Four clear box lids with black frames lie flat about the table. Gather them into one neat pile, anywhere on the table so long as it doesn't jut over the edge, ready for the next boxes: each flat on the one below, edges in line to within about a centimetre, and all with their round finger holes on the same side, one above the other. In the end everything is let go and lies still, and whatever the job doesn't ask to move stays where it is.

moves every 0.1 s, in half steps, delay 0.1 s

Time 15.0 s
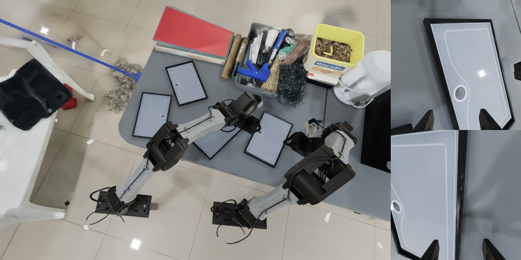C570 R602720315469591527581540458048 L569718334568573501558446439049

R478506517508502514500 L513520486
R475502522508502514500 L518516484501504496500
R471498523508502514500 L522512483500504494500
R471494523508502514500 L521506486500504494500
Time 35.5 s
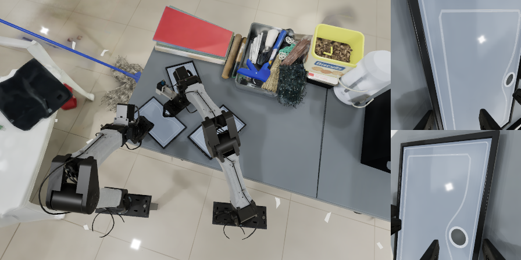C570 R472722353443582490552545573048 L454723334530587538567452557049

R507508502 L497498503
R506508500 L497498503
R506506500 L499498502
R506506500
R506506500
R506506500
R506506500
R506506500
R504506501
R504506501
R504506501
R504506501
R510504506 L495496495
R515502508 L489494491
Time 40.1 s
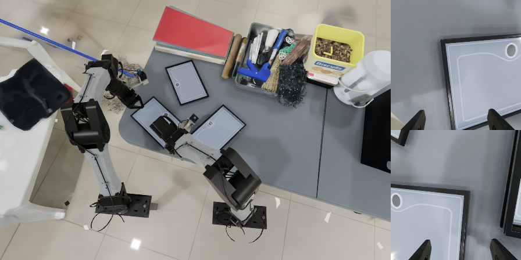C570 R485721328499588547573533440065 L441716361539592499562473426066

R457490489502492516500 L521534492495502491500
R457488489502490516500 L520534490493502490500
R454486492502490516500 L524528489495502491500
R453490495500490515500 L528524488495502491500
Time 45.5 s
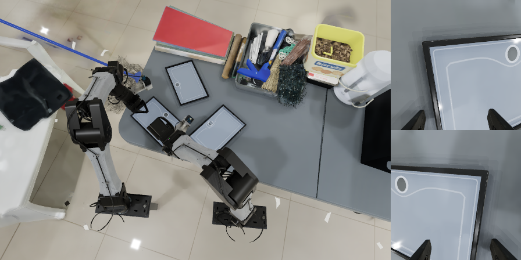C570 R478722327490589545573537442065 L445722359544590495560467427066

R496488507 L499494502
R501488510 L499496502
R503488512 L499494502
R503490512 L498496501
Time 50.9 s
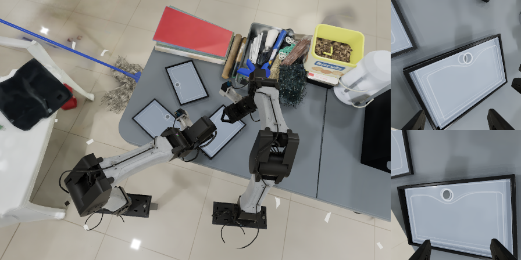C570 R537705341455590500569534564065 L511702321525584549576452544066

R521544492488468510500 L551534502506462498500
R515560494488478510500 L545550496504476501500
R504568493490488509500 L527560501503486503500
R493564491490494509500 L504564507504494505500
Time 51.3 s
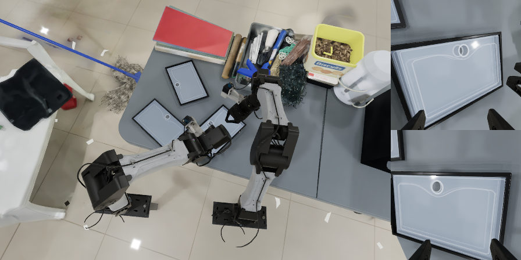C570 R541710343456590496563534570065 L519706319522584550571451550066

R490562493492500508500 L496564509502498508500
R492560486488500508500 L480566502499498513500
R495558481485500506500 L474566497497500518500
R495550481485502506500 L474558497497500518500
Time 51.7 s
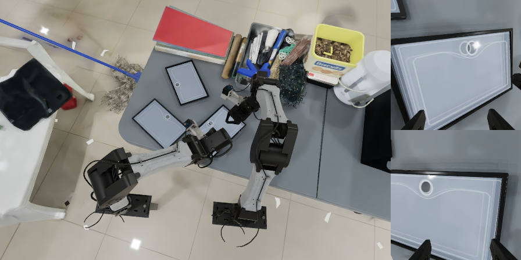C570 R542715345457590498563532571065 L518712318520585549572453551066

R497544482485502506500 L472550496495500518500
R498538486487502506500 L469546492495500518500
R498534486488502508500 L469544492495500518500
R497530488488502508500 L469540492496500516500
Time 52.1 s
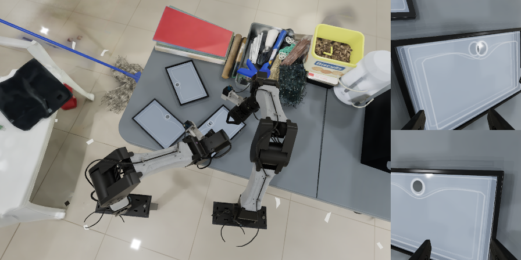C570 R543716345459591498564530571065 L517714317518586548573456552066

R498524492490502509500 L473534493498500515500
R497522497492502508500 L473530493497500513500
R498518501494502510500 L474524495499500513500
R499516504494500510500 L473522493499500513500
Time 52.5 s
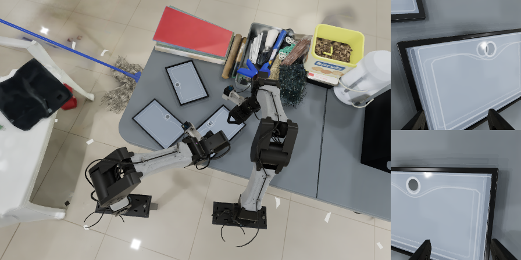C570 R544716346460592500565529571065 L515715317516587547574458552066

R497516503494500510500 L476518494501500510500
R493520496493500510500 L478516496501500510500
R488524489488498510500 L481514497502500508500
R488524487488498510500 L483512499502500508500
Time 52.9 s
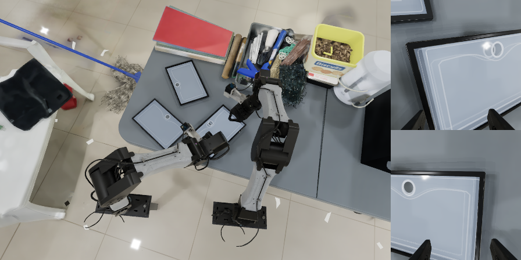C570 R545715348460592502565527571065 L514716316514588546575460553066

R488524487488498510500 L485510500502500508500
R487524485489498512500 L486510502502500508500
R487520485489500512500 L488508501504500505500
R488510489493500510500 L490508501504500505500
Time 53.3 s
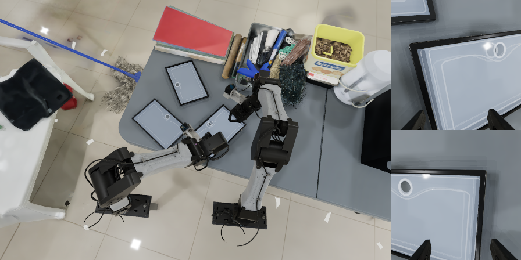C570 R545718347459591499565530570065 L513717316513588546576461553066

R490500493496500507500 L494504502
R493498496 L501498504
R495498497 L503498503
L503498503
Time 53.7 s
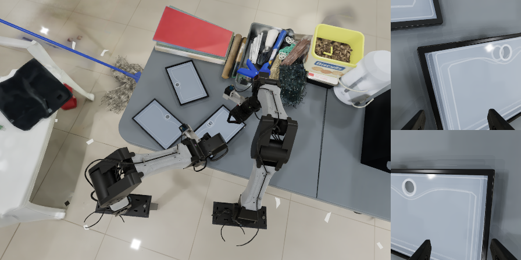C570 R544718346456590497564533570065 L511718316511588547576462552066

L505498503
hold
hold
hold
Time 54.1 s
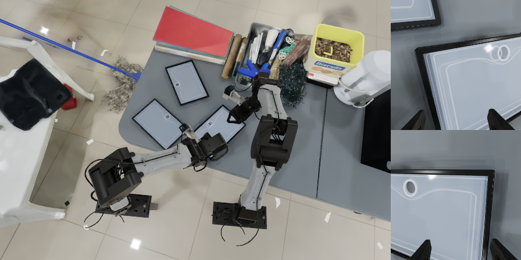C570 R544718346456590497564533570065 L512718316512587547576462552066

R504498501 L499496498
R507496502 L497494497
R509464502496504501500 L488470487495504504500
R511436503494508502500 L479446479493508506500
R505432509500518500500 L477436486495516504500
R496446509502528501500 L483438499496524499500
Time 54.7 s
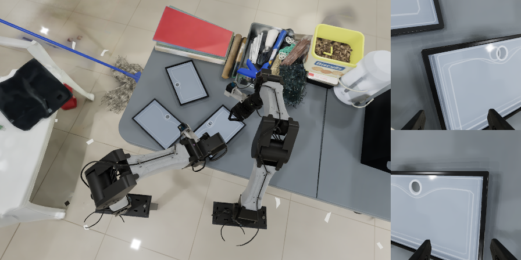C570 R545712348456590498565533568065 L510712315512587547578462550066

R482458495501538502500 L464454512494536502500
R472448489504544501500 L444468522493546504500
R479450498508536500500 L449486512491538507500
R472452504512536499500 L448494508491542507500
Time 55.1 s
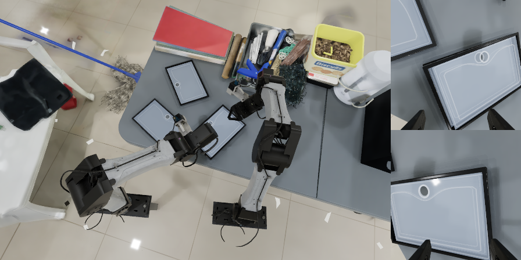C570 R543708345455589502575536555065 L502703319519587546584462539066

R466464503510540499500 L448500508489548505500
R466474497506538500500 L448504506489546505500
R461470501510542499500 L441498519492544502500
R460468505512546499500 L445496520492550502500
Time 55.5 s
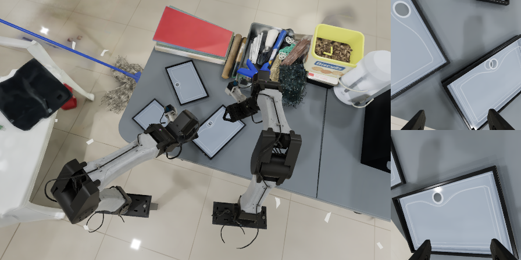C570 R538706342456589509583537542065 L492702324524588540590465525066

R464472504512542499500 L454500513492548502500
R462472505514542498500 L449502519492546500500
R460476505513544496500 L450500520492546500500
R463480500512544497500 L456496521493544498500
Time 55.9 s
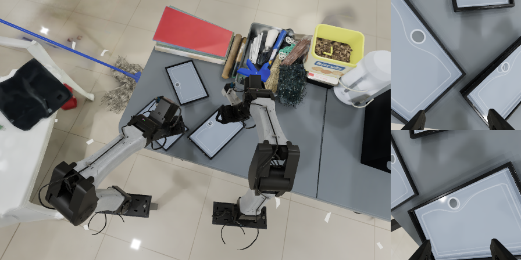C570 R530704338457589516588538527065 L482702328528590533594468509066

R455478502513546496500 L452494530493546498500
R453480503513550496500 L453496534493550498500
R457480504513546496500 L461502530491548496500
R451480503514548498500 L458504528491548496500
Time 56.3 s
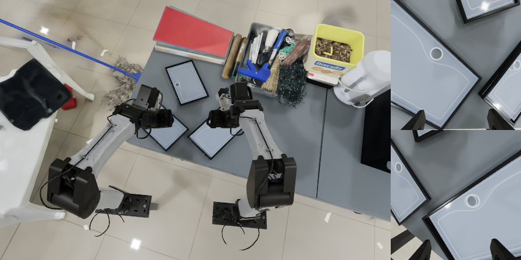C570 R519704333461590521592538509065 L469701337531591526595470493066

R447480505516552498500 L459504530491552496500
R456482506516546498500 L470502525492544494500
R450482508516548499500 L465504524492546494500
R449484510516552499500 L466508520490550493500
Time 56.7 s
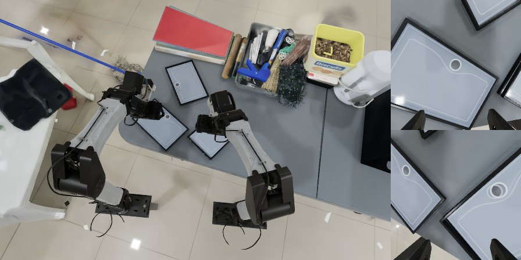C570 R510704329465590525593537496065 L462702343533592519593471478066

R457486510516548499500 L474508518492544492500
R444486509519550501500 L471512521492544492500
R444486514519556503500 L470516519490546493500
R455482519521552502500 L478512519492540492500
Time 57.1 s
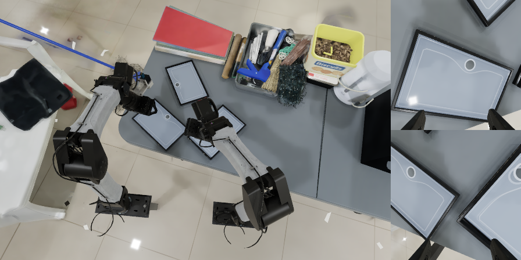C570 R499706325472591530592535480065 L455703348534593510587472459066

R449488519520556505500 L476520517490542493500
R448500521518562505500 L475524513488544493500
R458502527518554503500 L482522509487538491500
R449510527518556505500 L479536508487540491500
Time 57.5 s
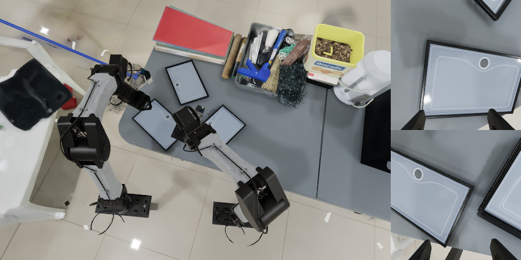C570 R489709321479591535587534464065 L449706355534594503578474443066

R450504537523558508500 L482544501488542493500
R455498540526554509500 L486540502490538493500
R466504535523542508500 L494546502490526493500
R480504533523532506500 L500544500492516492500
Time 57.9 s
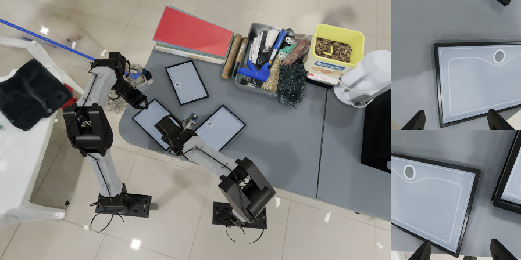C570 R483716320487591539578533447065 L446712358533594494566472430066

R487500535521524507500 L504538501493510491500
R490502530520516505500 L506534498493504491500
R495504526518510503500 L507532496493498491500
R498504523517508501500 L507530494492496492500
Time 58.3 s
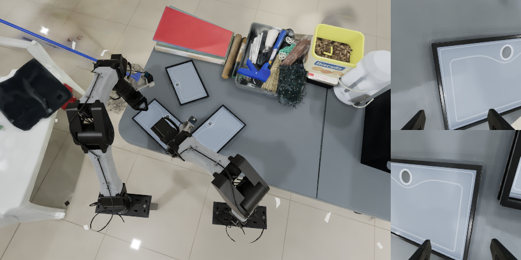C570 R481717322487590541575536445065 L446715358533594494564473428066

R500508521515508500500 L509534489490496493500
R498508523515508500500 L509534489492496492500
R498510523515508500500 L511538487490496493500
R500506521515508500500 L509534487490496493500
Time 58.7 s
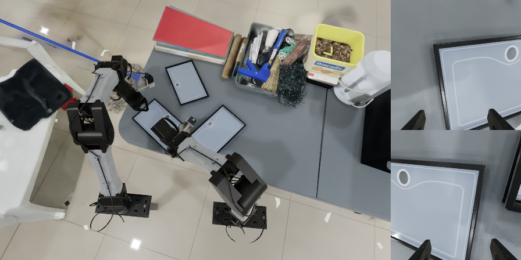C570 R481720322487590541575536444065 L446718358533594493564472428066

R498504523515508500500 L511528488492496492500
R496502524515508500500 L513528486492496492500
R496500524515508500500 L512526484489496491500
R498494523516508499500 L513518488492496492500
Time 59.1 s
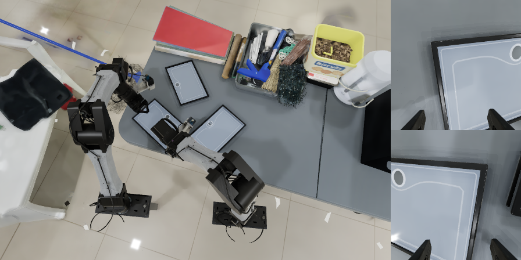C570 R481722323488591540575535444065 L446720357533594493564472428066

R498488523517508501500 L512512492492496492500
R498488523517506501500 L512512490492496492500
R500488521516508499500 L512512490492496492500
R500490521515508500500 L512512490492496492500
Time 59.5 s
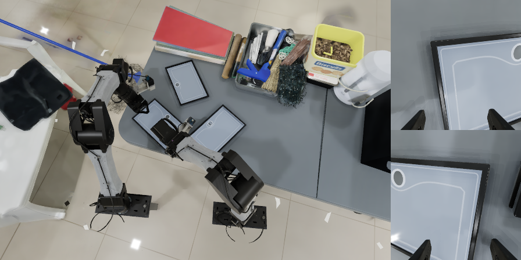C570 R480722323487590542575536445065 L446720357533594493564473428066

R501492516512506499500 L512512490492496492500
R503494512508504500500 L512512490492496492500
R504498507506504498500 L510508491494498493500
R503500503 L507504494496498495500
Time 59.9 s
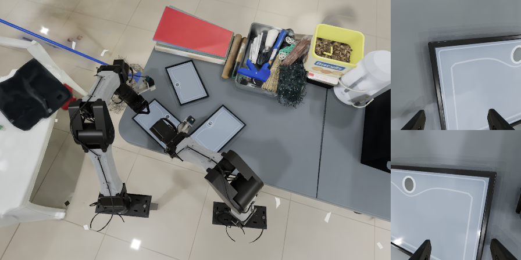C570 R480721325489588547574539445065 L447721356536593491564469430066

L503500497
hold
hold
hold
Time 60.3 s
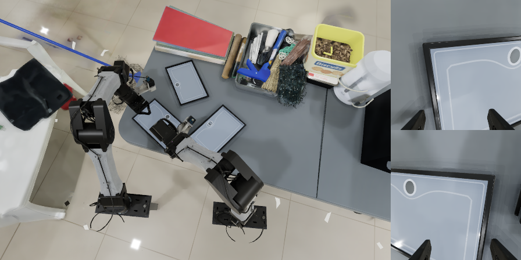C570 R480721326489587548573539444065 L447722356537592491564467430066

hold
R497512497498500499500 L501506496499502502500
R496522495496500499500 L504516491
R493522498 L506516486497504503500
R490516501 L508514485496504501500
R483512507497500503500 L512510484494504502500
